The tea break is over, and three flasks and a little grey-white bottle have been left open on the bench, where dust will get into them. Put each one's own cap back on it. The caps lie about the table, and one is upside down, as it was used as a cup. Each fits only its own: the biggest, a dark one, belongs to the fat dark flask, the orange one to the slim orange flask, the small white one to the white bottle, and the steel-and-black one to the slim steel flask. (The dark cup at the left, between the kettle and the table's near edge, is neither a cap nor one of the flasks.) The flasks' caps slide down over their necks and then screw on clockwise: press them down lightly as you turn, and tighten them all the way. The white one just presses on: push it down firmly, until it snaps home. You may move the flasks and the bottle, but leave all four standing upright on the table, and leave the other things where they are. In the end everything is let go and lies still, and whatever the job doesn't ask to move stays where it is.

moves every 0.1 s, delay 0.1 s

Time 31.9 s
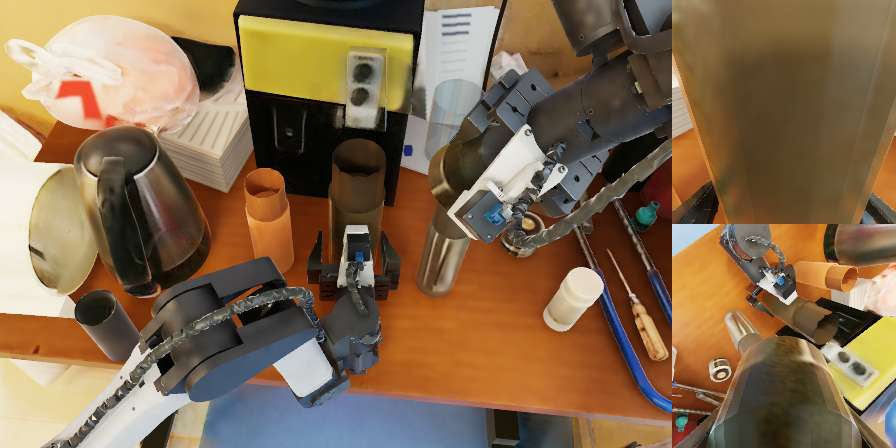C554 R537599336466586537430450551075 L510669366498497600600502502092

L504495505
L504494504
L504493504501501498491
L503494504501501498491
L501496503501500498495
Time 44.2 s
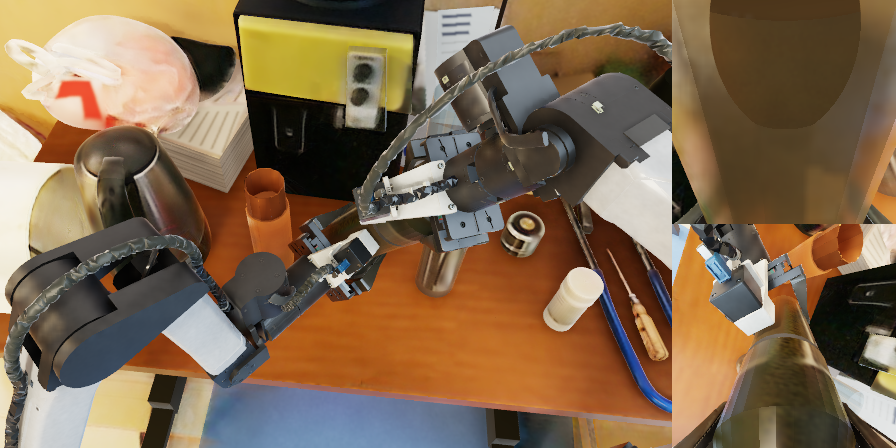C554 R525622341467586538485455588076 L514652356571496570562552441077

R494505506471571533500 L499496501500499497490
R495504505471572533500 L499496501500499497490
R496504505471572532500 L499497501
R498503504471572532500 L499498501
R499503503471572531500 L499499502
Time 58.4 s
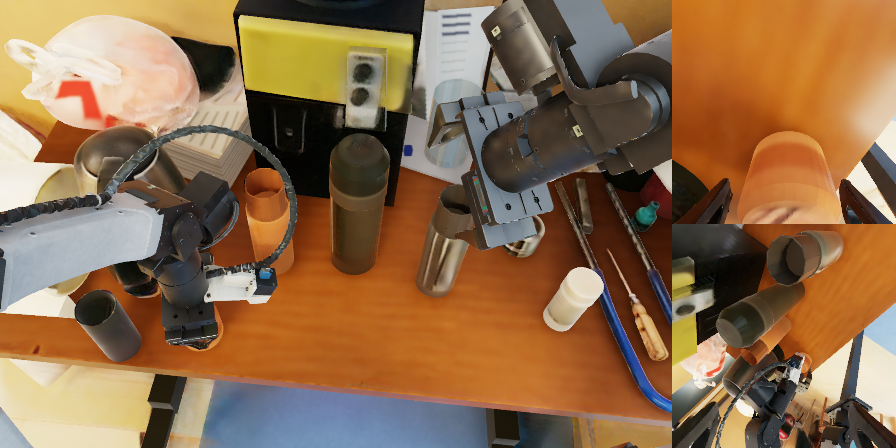C554 R529606334466586538526548416092 L455678333499600501518501402078

L498506496
L498505497499500501490
L499502499500500500490
L500501500500500500494
hold
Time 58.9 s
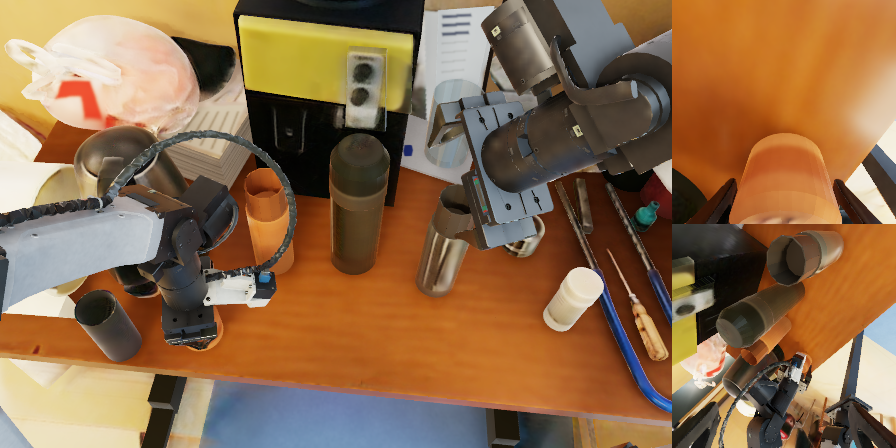C554 R529606334466586538526548416092 L455679332499600501518501402068

hold
hold
L499500499500500501460
L500500499500500501460
L500500500500500501460
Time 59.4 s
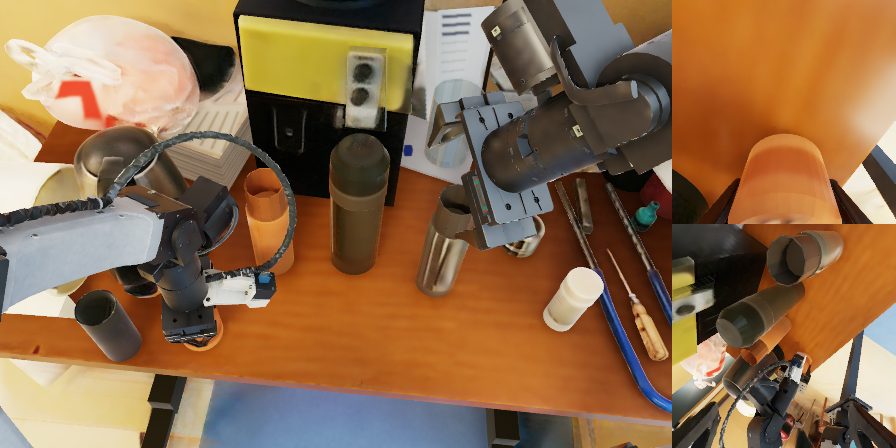C554 R529606334466586538526548416092 L455679332499600501518501402060

L499500500500500500460
L499500500500500500460
L502487499501495500490
L504473498502490499490
L508453497503474496490
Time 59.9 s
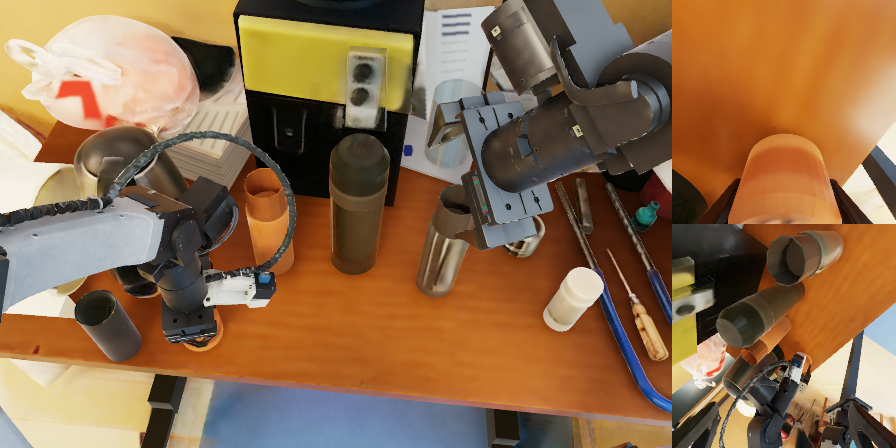C554 R529606334466586538526548416092 L455679332499600500520500402060

L513434498506462494490
L518425500506447490490
L518428497502436488490
R491510506506493496500 L516438498496428486490
R483520511513487492500 L514444500492425485490
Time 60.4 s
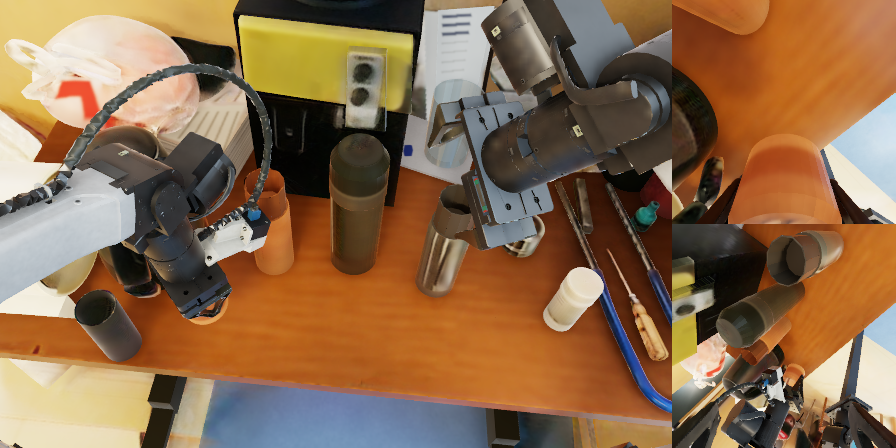C554 R529606334466586538526548416092 L460657333506599508566502425060

R474533515521480486500 L515448504490423485490
R468534518529475484500 L515451507488423485490
R464530521536473483500 L515455508485423484490
R462525525541472483500 L514459509482422484490
R458524526545473481500 L513458509480422484490
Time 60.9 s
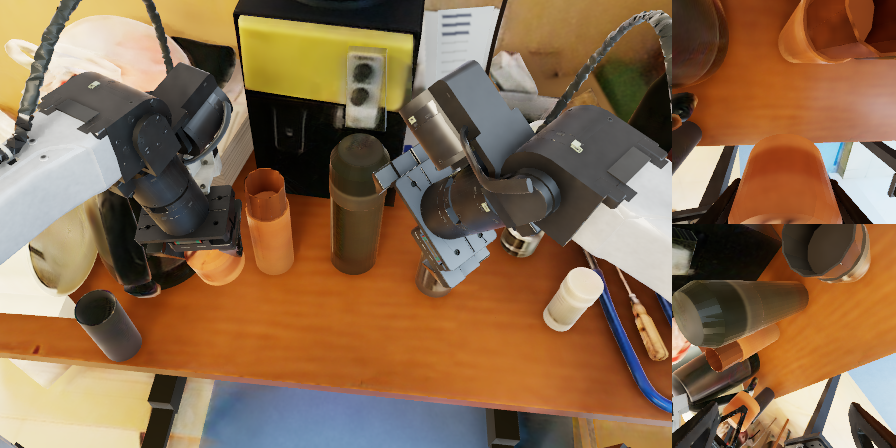C554 R519625336472585545558553438092 L467638338518598509598482505060

R456524528547475479500 L514456510479423483490
R455524527548478477500 L513458508479427483490
R455525527548481475500 L512460506478430483490
R457528525546486474500 L508469503480443486490
R460527522544489475500 L506476501483455489490
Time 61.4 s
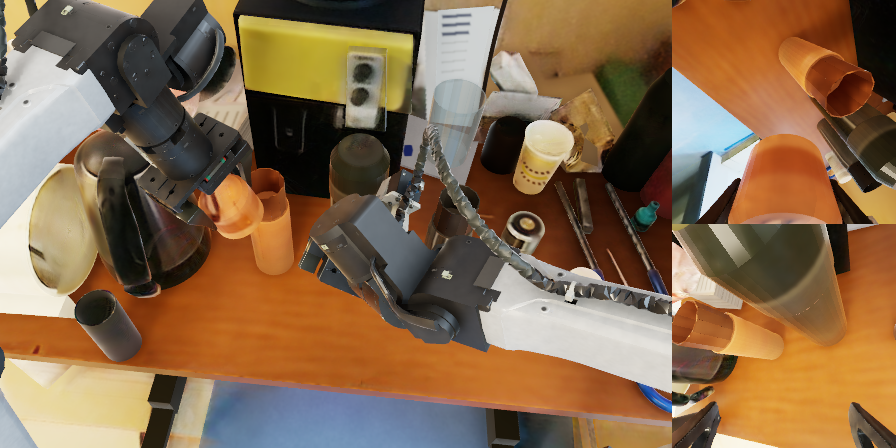C554 R503646340475566571589544490092 L473623344531595510553474581060

R464522520541493478500 L502487498487471493490
R467519518539496481500 L500492497492482496490
R471515517536498486500 L499495498495490497490
R474513515533499489500 L499495499498494498490
R478507516530500495500 L499494500499497498490
